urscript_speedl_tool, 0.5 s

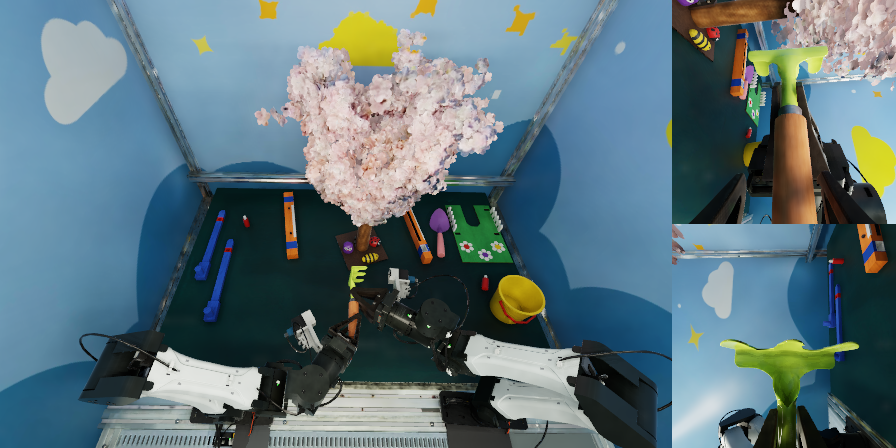R 54 650 328, -85 1 52, 1 100 0, 12. L 47 655 257, 55 6 83, 9 -100 1, 48. Camera 870, 1 77 64, 100 -1 0

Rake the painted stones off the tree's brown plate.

speedl(in_tool([0.000, 0.000, 0.000, 0.00, 0.00, 0.00]), a=5) # right
rq_move(255) # right
speedl(in_tool([0.000, 0.000, 0.000, 0.01, 0.00, 0.00]), a=5) # left
rq_move(236) # left
